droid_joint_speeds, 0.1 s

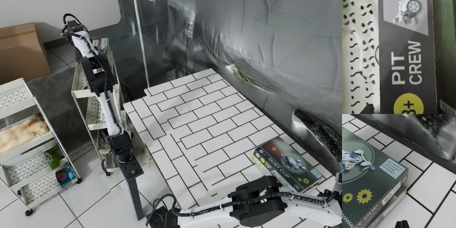R joints -35 139 121 -46 -57 -59, 526 -388 121, 68 54 -50, 62 -79 -1, 0. L joints 88 111 114 -67 13 18, 56 647 223, 25 42 -87, 91 -40 6, 50. Camera -142 -441 930, 36 59 -72, 85 -52 0

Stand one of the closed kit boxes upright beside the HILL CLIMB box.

[0.00, 0.00, 0.00, 0.00, 0.00, 0.00, 1.00, 0.08, -0.16, 0.44, -0.49, 0.03, 0.09, 0.48]
